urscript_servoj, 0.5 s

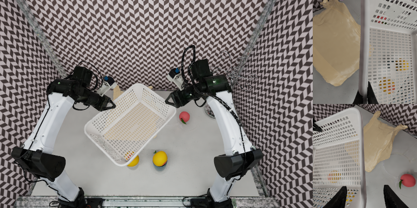R joints 15 101 124 -77 -30 -18, 368 -116 345, 35 62 -71, 72 -66 -22, 58. L joints -11 99 115 -79 29 19, 363 154 300, 28 -55 -78, -65 -71 27, 5. Camera -109 -55 892, 63 1 -78, 0 -100 -1
servoj([0.2620, 1.7642, 2.1567, -1.3369, -0.5300, -0.3098]) # right
rq_move(98) # right
servoj([-0.1990, 1.7363, 2.0095, -1.3731, 0.5024, 0.3327]) # left
rq_move(242) # left

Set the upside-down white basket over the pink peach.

servoj([0.3039, 1.7834, 2.1351, -1.2664, -0.5365, -0.2989]) # right
rq_move(101) # right
rq_move(255) # left
